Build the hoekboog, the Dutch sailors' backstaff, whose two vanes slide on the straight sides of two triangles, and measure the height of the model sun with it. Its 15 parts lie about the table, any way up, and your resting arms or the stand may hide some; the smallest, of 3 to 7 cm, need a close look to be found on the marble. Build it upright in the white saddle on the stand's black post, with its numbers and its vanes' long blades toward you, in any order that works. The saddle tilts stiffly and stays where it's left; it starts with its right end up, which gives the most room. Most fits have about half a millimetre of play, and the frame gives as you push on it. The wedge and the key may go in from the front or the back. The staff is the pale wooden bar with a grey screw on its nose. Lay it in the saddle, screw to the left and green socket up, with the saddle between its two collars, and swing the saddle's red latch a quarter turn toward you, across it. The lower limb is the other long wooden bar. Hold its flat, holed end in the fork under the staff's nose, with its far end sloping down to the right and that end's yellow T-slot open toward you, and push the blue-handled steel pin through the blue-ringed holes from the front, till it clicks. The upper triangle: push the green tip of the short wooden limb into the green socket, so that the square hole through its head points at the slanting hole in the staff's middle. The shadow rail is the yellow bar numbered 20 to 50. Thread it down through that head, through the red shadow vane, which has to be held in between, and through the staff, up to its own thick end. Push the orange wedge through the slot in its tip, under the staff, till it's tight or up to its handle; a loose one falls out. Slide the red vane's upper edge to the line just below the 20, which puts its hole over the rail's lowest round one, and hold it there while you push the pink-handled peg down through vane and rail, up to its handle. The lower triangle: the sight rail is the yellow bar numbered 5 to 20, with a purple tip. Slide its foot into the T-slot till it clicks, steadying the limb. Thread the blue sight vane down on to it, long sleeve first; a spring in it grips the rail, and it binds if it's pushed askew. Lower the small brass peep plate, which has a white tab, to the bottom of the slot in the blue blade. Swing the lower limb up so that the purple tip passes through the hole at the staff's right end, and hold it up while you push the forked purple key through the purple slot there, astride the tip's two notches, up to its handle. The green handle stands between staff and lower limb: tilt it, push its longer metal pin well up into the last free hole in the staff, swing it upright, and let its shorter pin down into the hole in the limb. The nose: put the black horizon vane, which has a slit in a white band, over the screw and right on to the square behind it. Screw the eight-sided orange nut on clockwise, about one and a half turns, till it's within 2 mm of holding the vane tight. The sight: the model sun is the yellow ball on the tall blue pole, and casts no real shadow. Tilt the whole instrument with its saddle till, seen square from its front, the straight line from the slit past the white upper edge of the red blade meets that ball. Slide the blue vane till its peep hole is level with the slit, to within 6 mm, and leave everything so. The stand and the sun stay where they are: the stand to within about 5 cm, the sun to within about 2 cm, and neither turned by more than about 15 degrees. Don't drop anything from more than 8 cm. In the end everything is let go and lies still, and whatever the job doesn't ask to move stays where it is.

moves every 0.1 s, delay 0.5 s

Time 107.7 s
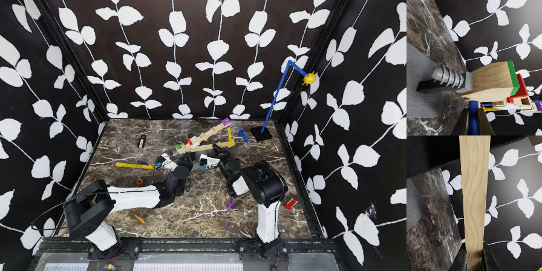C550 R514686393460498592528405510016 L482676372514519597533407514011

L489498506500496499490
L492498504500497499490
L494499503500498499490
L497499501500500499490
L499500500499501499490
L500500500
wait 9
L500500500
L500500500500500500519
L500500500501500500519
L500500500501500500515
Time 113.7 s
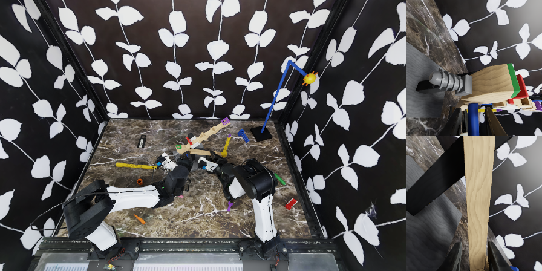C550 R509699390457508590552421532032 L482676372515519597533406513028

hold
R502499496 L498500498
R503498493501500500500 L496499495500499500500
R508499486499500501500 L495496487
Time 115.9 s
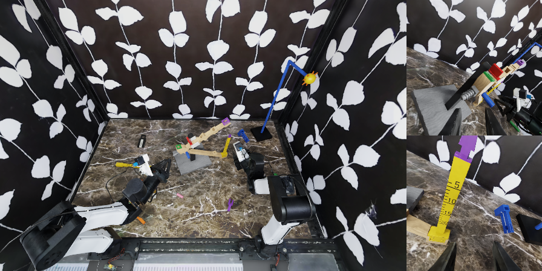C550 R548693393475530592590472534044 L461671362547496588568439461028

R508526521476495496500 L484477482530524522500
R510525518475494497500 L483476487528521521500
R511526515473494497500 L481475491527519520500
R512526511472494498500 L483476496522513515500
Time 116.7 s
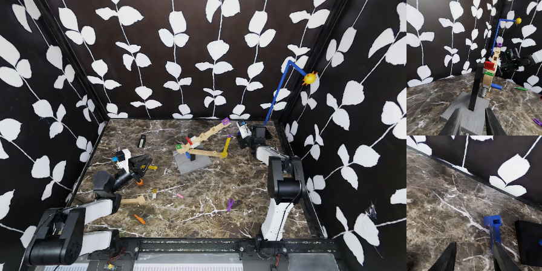C550 R554695420476556579590482540044 L443665361574489566564486425028

R510519485475494502500 L499487498507502503500
R508517484478494503500 L499488499507501502500
R507514484481494503500 L498488499507501502500
R505511487486495503500 L498489499506500502500
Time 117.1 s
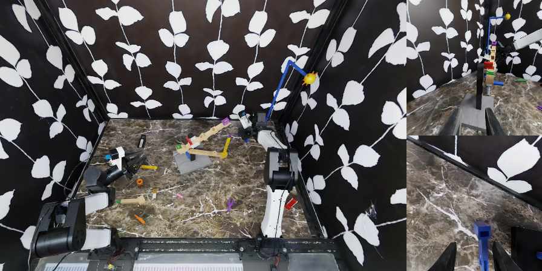C550 R559697431476570567588487545044 L438662362580489560560499420028

R504507490491496503500 L498493500503500501500
R501507489493496503500 L499496500
R499506489494497503500 L500498499
R499506489495497503500
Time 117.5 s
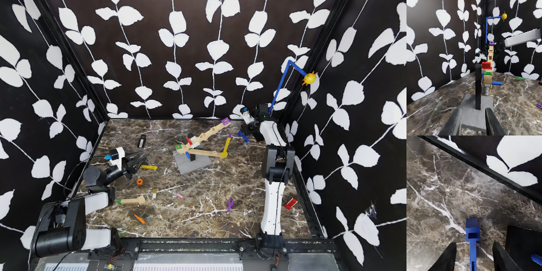C550 R563699434476579556587493548044 L438661361581488558558502419028

R499506490495497503500
R499506490495497503500
R499506490495497503500
R499505492496497502500
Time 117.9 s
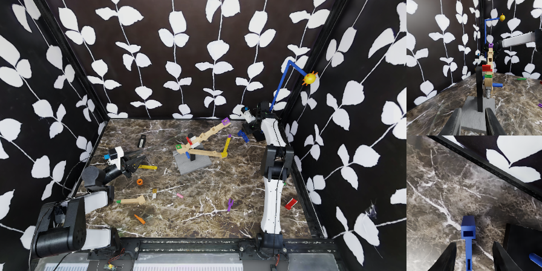C550 R564699435475582551587495550044 L438659362581487557558506419028

R500503494497498502500
R499501497
hold
hold
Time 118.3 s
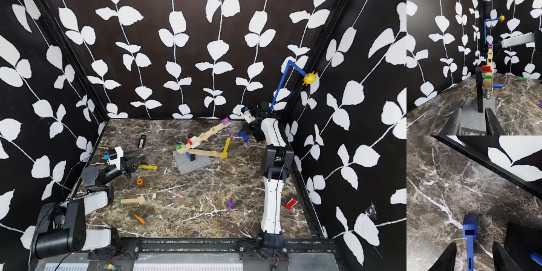C550 R564700434474583550586497550044 L438659361581487557558507419028

hold
hold
hold
R499504504501501500500
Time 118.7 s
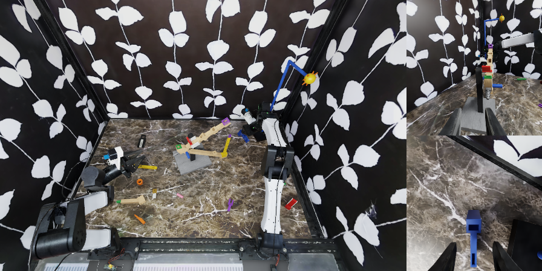C550 R564701432472584547585500552044 L438659361581487557558507419028

R498508508
R495514512501502500500
R495517514
R495516514502503499500
R495508511502503499500
R494504511503502499500
R495503511503502498500
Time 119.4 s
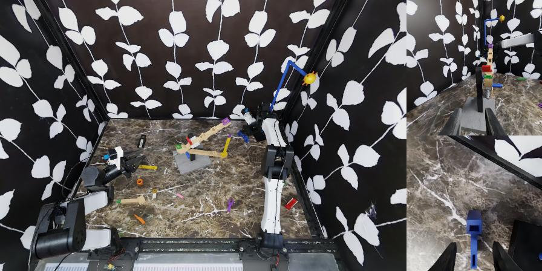C550 R564702433471584546585500552044 L438659361581487557558506419028

R496504511503502498500
R496507509
R497506507
R497506507501501498500
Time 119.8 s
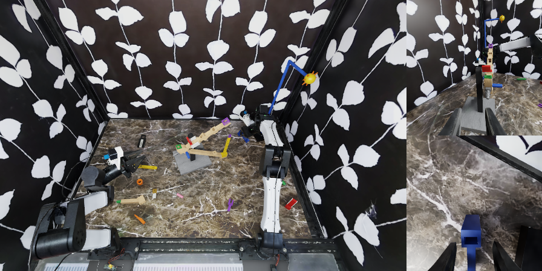C550 R563708435471584545586502551044 L438659361581487557558506419028

R497507507
R498506506
R498504503
R498500503
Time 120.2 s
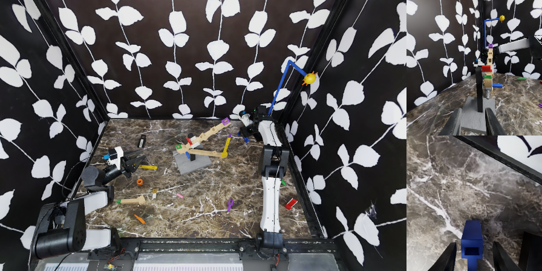C550 R562710436471584546586501551044 L438659361581487557558506419028

R498499503
R498499502
R498501501
R498501501
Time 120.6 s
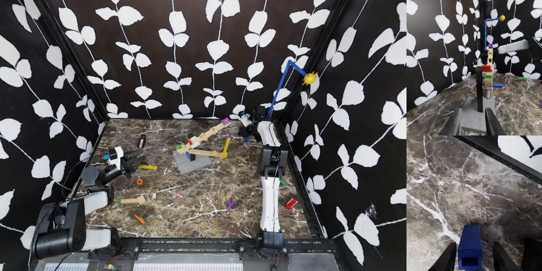C550 R562712438471584546586501552044 L438659361581487557558506419028

hold
hold
R502500501
hold
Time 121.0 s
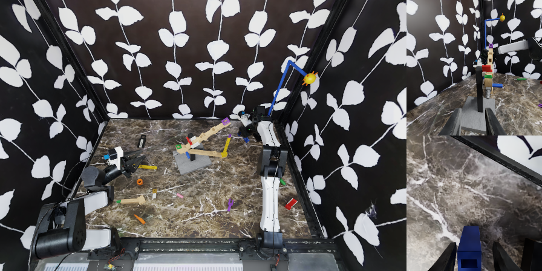C550 R562711438471583547586501552044 L438659361581487557558506419028

hold
R501500501500500500460
R501500501500500500460
R501500501500500500479
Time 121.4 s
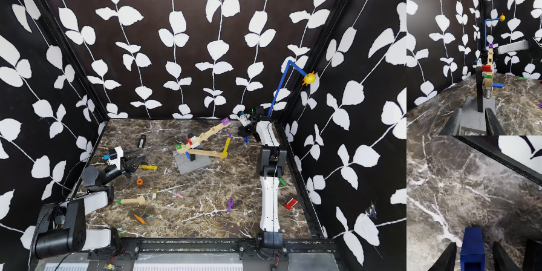C550 R561712438473584547586500551044 L438659361581487557558506419028

R501500500500500501480
R501500499500500501480
hold
hold
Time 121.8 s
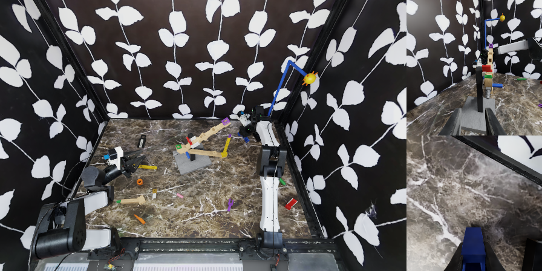C550 R561712438473584547586500551021 L438659361581487557558506419028

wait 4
R498500499
hold
R499497496499500500490 L501507502499498503508
R500495493497500500490 L502514504498496506508
R500485490496500501490 L509521504499493512518
R500476487495501502490 L515527503500492517514
R496469480493502506490 L524531500502491524515
R492466476492504509490 L526534499504489529508
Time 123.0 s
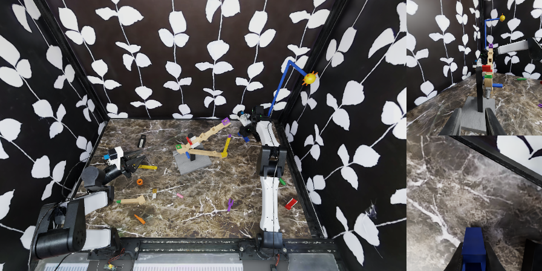C550 R561712438473584547586499551022 L438659361581487557558506419030

R488471464488506513490 L531534497506488533505
R485470456486508515490 L532532497507486536500
R484471449484509515490 L533528497509486536500
R484473450485509515490 L531522499511485535500
